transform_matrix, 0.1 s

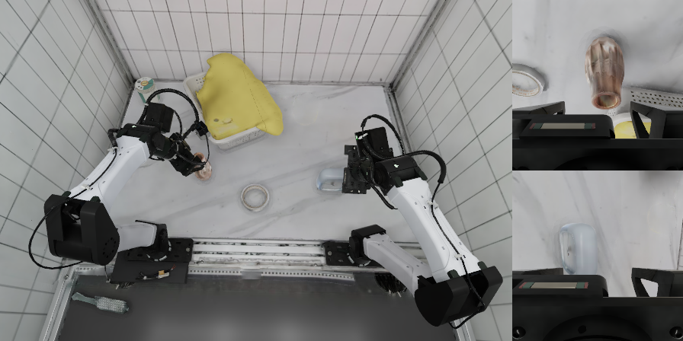R 213 -256 177, 52 7 -85, 85 -3 52, 85. L 254 209 153, 31 -37 -88, 77 63 0, 78. Camera -200 3 887, 49 1 -87, 2 -100 0
right matrix: -0.012 0.854 0.521 0.213 0.997 -0.032 0.075 -0.256 0.080 0.520 -0.850 0.177; gripper: 0.085
left matrix: -0.554 0.774 0.307 0.254 0.678 0.633 -0.374 0.209 -0.483 0.001 -0.875 0.153; gripper: 0.078

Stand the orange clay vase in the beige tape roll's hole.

right matrix: -0.012 0.855 0.519 0.213 0.997 -0.032 0.076 -0.256 0.081 0.518 -0.851 0.177
left matrix: -0.560 0.769 0.308 0.258 0.671 0.639 -0.376 0.214 -0.486 -0.004 -0.874 0.161
